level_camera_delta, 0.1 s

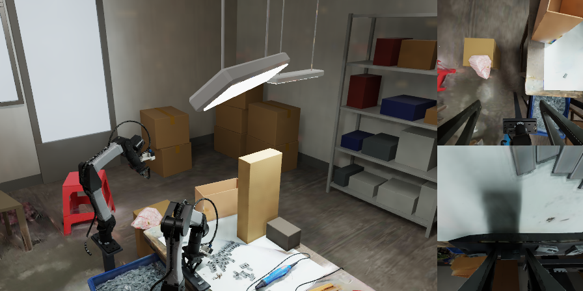R -135 1061 1228, -20 97 -16, 63 0 -78, 45. L -417 793 1673, 34 89 30, 65 1 -76, 93. Camera 1089, 0 35 94, 100 0 0

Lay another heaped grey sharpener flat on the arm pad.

R500500500500500500495 L500500500500500500501
